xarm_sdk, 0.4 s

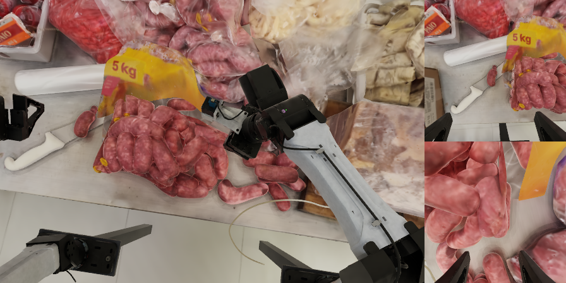R 324 -37 109, 1 37 -93, 95 -29 -10, 58. L 275 351 308, 49 -2 -87, -2 -100 1, 95. Camera 155 -7 777, 22 3 -98, 14 -99 1
right.set_servo_cartesian([324.1, -36.8, 109.1, -173.6, -21.0, 70.6])
right.set_gripper_position(518)
left.set_servo_cartesian([275.4, 350.7, 308.3, 179.6, -29.4, -1.0])
left.set_gripper_position(850)

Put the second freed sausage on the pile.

right.set_servo_cartesian([323.4, -32.3, 107.3, -172.6, -21.3, 70.4])
right.set_gripper_position(519)
left.set_servo_cartesian([275.4, 350.6, 308.4, 179.6, -29.4, -1.0])
